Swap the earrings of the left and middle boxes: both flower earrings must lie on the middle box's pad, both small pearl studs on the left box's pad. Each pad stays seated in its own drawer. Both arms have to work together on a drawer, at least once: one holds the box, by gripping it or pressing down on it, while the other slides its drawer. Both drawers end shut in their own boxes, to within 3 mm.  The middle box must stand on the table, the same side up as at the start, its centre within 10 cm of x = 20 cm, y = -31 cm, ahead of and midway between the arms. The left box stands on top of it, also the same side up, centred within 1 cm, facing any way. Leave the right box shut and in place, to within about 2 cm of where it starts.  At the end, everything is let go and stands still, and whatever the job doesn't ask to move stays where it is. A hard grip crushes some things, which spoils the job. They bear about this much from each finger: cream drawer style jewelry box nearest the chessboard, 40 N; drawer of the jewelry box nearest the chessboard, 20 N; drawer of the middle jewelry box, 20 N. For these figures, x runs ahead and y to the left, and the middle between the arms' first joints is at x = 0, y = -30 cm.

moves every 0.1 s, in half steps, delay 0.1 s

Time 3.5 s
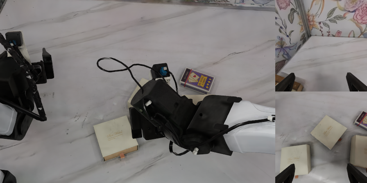C557 R513652332478578559597510523094 L430650380479519596598510519094

R417504474484488504500
R436504478486490503500
R446506479488492501500
R454508480488492501500
R452508480490492501500
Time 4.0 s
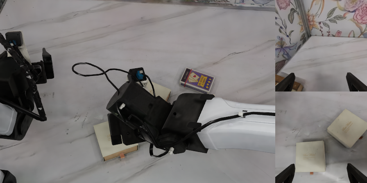C557 R500654328472581551595514529094 L430650380479519596598510519094

R456508482490492501500
R464506485492494501500
R469504489494496501500
R479500492
R485504495
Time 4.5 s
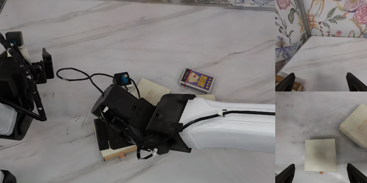C557 R494656326470583546593516533094 L430650380479519596598510519094

R490510497
R490514497
R490518497
R490514499
R492512499
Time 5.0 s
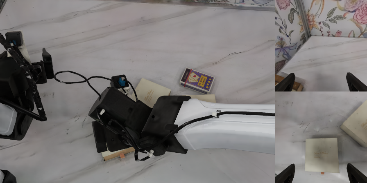C557 R493657326470584546593516533094 L430650380479519596598510519094

R494510499
R496510498
R498512498
R498510496
R498510496
R498510496
R498512496
R498510496
R500510498
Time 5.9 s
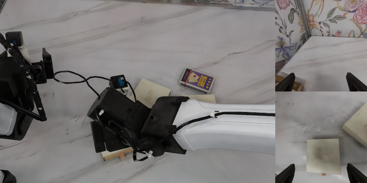C557 R492658326469583546593516533094 L430650380479519596598510519094

R500506498
R500506500
R500506500
R500506500
R500506498
R500506500
R500506500
R500506498
R500506500
R500506500
R500516502500498498500
R499528506
R499538508
R497540512500496498500
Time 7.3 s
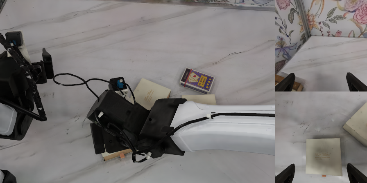C557 R492661326470584545593516533094 L430650380479519596598510519094

R495536511
R495530513
R497526512
R497524510
R497524510
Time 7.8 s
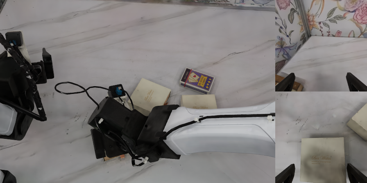C557 R491667326469584544593516534094 L430650380479519596598510519094

R499524508
R501518508
R499514506
R495510507
R492508505
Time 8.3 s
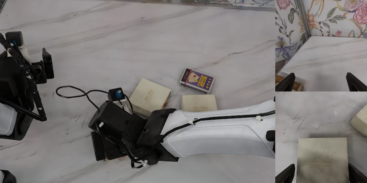C557 R491671326469584544593516534094 L430650380479519596598510519094

R492506503
R492506503505498491500
R492504505508498483500
R493504507512498475500
R495502507515498468500
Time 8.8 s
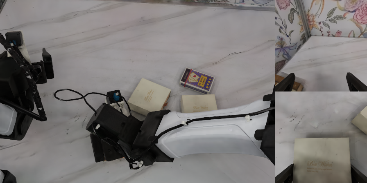C557 R490673326473585545593511534094 L430650380479519596598510519094

R501498506514498475500
R509496507510500481500
R513494509507500487500
R509492509505500489500
R507492509505500491500
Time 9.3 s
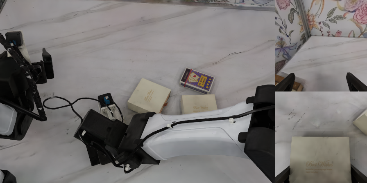C557 R489674326479586547594503535094 L430650380479519596598510519094

R507494509505500491500
R507494509505500493500
R505494510507500493500
R505494510507500493500
R507494509505500493500
R505494510505500493500
R505494510505500493500
R505494510505500493500
R505494510505500493500
R505494510505500493495
R505494510505500493495
R505496508504500496495
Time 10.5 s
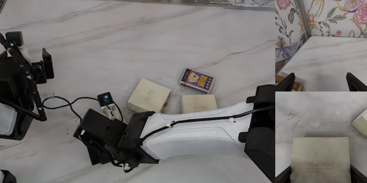C557 R489673326481585548594501535092 L430650380479519596598510519094

R504498504504500496495
R502498504502500498495
R502498504502500498495
R502464502502500498508
R502428502
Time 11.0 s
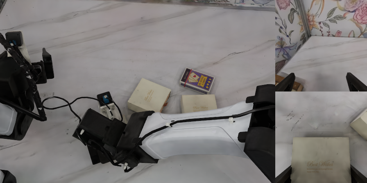C557 R490673327482586549593499536091 L430650380479519596598510519094

R499396506
R497372508
R495388515503486506500
R496418518502472504500
R496456522500458502500
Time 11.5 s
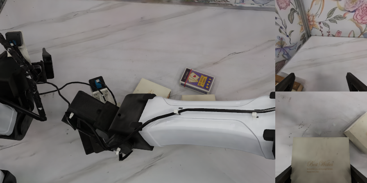C557 R488657328481585549592498540091 L430650380479519596598510519094

R489476527498450502500
R477478528499446506500
R464478527499442510500
R458478526499438512500
R454480528499438512500
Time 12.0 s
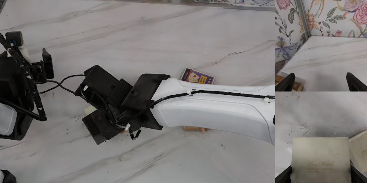C557 R488658335472587540577496564091 L430650380479519596598510519094

R451480531501438514500
R449484531501436514500
R451486529499436514500
R451484529499436514500
R452484527499436514500
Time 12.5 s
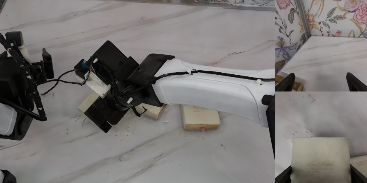C557 R484658343460587528553497585092 L430650380479519596598510519094

R458486522499436512500
R463490516497436510500
R467494513495436509500
R473508507495444509500
R476520502493452509500
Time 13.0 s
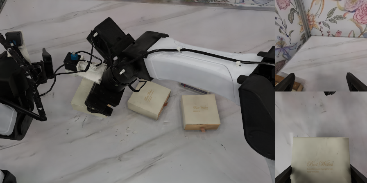C557 R478659351452587514523497597092 L430650380479519596598510519094

R483534490493466507500
R485536487493476509500
R487530485495486511500
R487514489495490513500
R487516491495492513500
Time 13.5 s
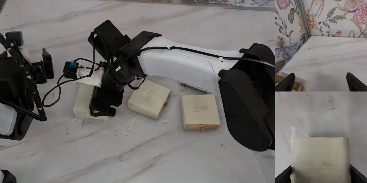C557 R478667351453588507511498599092 L430650380479519596598510519094

R483514494495494513500
R485518493495494513500
R487522491493494511500
R489516491493494511500
R487514491493494511500
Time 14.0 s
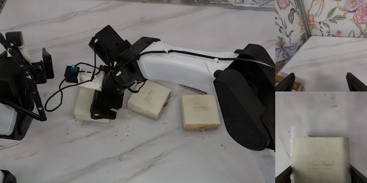C557 R478670351452588507510498599092 L430650380479519596598510519094

R489514491495496513500
R489514491495496511500
R489510489493496511500
R487500493495496511500
R487496493495496513500
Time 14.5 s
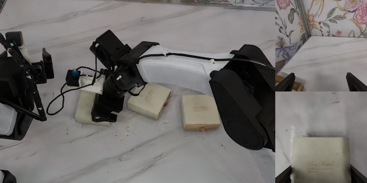C557 R478672351452588507510498599092 L430650380479519596598510519094

R487498493495496513500
R489498491493496511500
R489498491493496511500
R489498491493496511500
R489496491493496511500
R489496491493496511500
R489496491493496511500
R489498491493496511500
R489496491493496511500
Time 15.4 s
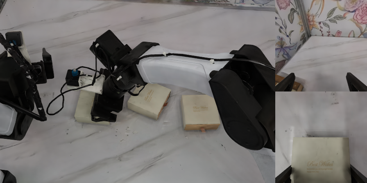C557 R477672351451587507510498600092 L430650380479519596598510519094

R491498491495496509500
R493500493495496509500
R493500493495496507500
R495500492495496507500
R495500492495498507500
R495500492495498507500
R495500492495498507500
R495500492495498507500
R495500492495498507500
R495498494497498506500
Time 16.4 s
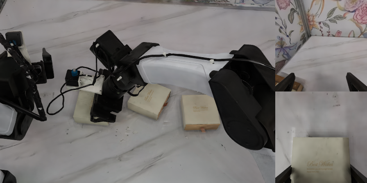C557 R477673350450586505509499600092 L430650380479519596598510519094

R496496498
R496496500
R496494502
R498494500
R498496500
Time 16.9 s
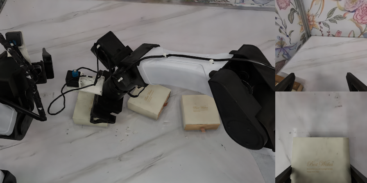C557 R476673350448585504508500600092 L430650380479519596598510519094

R498496500
R500496500
R500496500
R500496500
R498494500
R498494502
R498498502
R498502502
R500504502
R500508500
R500508500
R500504500
R500504500498500500514
R500504500
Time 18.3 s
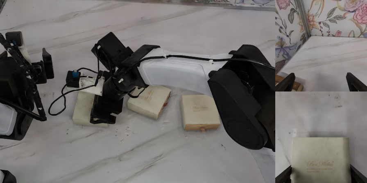C557 R476673350447585504508500600092 L430650380479519596598510519094

R500504500
R500506500
R500506502
R502506502
R500498504
R496492504
R495486507
R493478507
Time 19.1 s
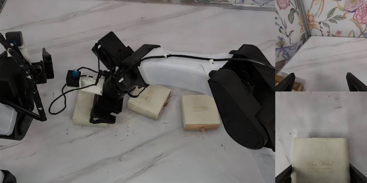C557 R476672350447584504508501600093 L430650380479519596598510519094

R494458505
R496440502
R510420501500504496500
R522408500499506494500
R556426501503514494500
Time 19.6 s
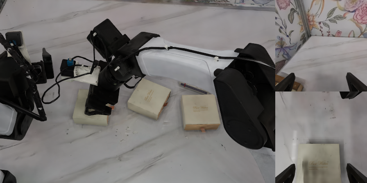C557 R475664352447585503508501600093 L430650380479519596598510519094

R581430508512522495500
R592444513516526496500
R592456521518530496500
R585466528520532498500
R589472528522532498500
